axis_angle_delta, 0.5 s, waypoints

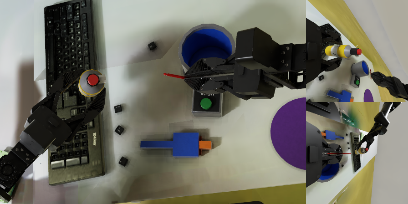R 386 -163 163, 27 82 -50, 96 -25 10, 4. L 427 46 127, 75 -56 -36, -66 -58 -47, 50. Camera 117 -222 849, 31 18 -93, -9 -97 -22

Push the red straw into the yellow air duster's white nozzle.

right position: 0.3 3.8 1.4; rotation: 0.97 -0.22 -0.07 1.2; gripper: 0.0
left position: 1.0 -7.2 2.0; rotation: 0.47 -0.51 -0.72 7.9; gripper: 0.8
